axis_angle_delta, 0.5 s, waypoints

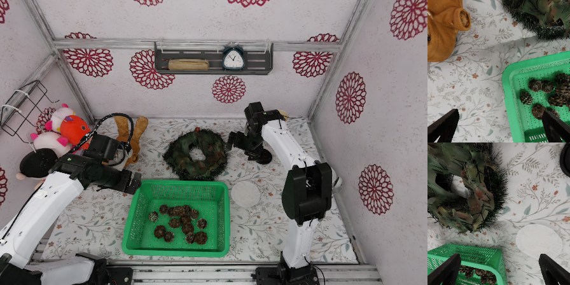R 398 -161 171, 19 31 -93, -19 -92 -35, 93. L 262 235 192, 39 -11 -92, -26 -96 0, 94. Camera -140 -56 873, 65 -1 -76, 0 -100 1

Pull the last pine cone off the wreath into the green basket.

done
